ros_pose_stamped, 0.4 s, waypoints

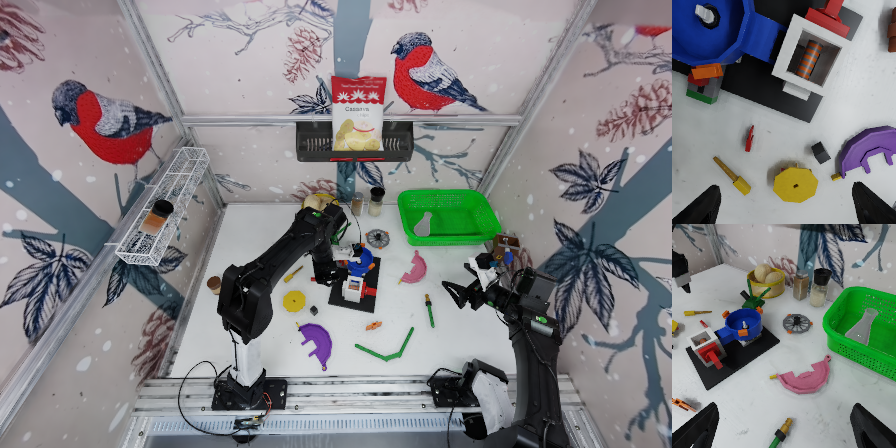R 249 -277 227, 76 53 -38, 57 -82 1, 93. L 310 92 157, 1 -11 -99, -98 -18 1, 88. Camera -127 74 901, 65 -1 -76, -1 -100 1
right_pose: {position: {x: 0.2491, y: -0.2769, z: 0.2274}, orientation: {x: -0.792, y: -0.251, z: -0.532, w: 0.165}}
right_gripper: {position: 0.0926}
left_pose: {position: {x: 0.3102, y: 0.0918, z: 0.1573}, orientation: {x: 0.766, y: -0.641, z: 0.042, w: 0.040}}
left_gripper: {position: 0.0882}

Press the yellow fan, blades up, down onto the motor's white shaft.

right_pose: {position: {x: 0.2490, y: -0.2767, z: 0.2273}, orientation: {x: -0.792, y: -0.251, z: -0.532, w: 0.165}}
left_pose: {position: {x: 0.2856, y: 0.1658, z: 0.1336}, orientation: {x: 0.731, y: -0.682, z: 0.013, w: 0.011}}
left_gripper: {position: 0.0878}
